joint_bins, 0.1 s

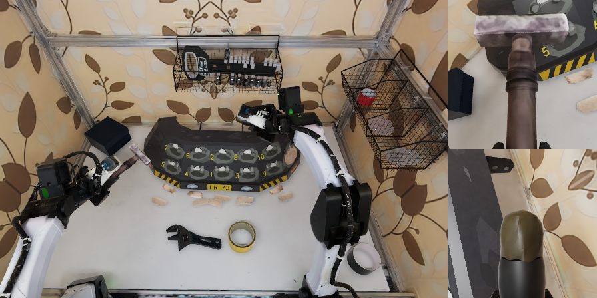R joints 10 108 104 -38 -25 -60, 492 -146 256, 58 54 -61, 81 -32 50, 24. L joints 12 58 48 -29 28 52, 312 289 215, 77 -31 -56, -59 -69 -42, 21. Camera -133 -55 881, 64 1 -77, 1 -100 0

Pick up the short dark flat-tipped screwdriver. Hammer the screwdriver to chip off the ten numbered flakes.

130 135 141 117 131 123 0 139 133 125 127 136 135 0
